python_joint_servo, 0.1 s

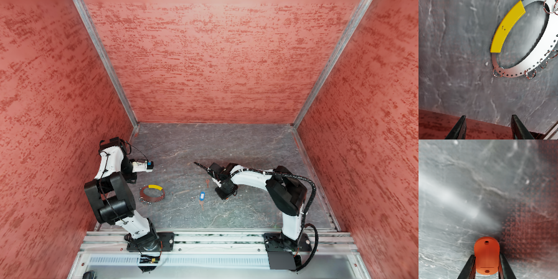R joints 52 111 71 -50 -2 14, 215 -40 13, -1 -1 -100, 59 -80 0, 21. L joints 25 94 73 -69 0 98, 262 427 112, -1 0 -100, -96 -29 1, 45. Camera -122 55 895, 63 -1 -78, 0 -100 1
right.servo_j([0.900, 1.943, 1.244, -0.880, -0.027, 0.250])
right.gripper.move(0.021)
left.servo_j([0.433, 1.640, 1.273, -1.206, 0.000, 1.709])
left.gripper.move(0.045)

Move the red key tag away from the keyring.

right.servo_j([0.894, 1.848, 1.217, -0.950, -0.028, 0.392])
right.gripper.move(0.016)
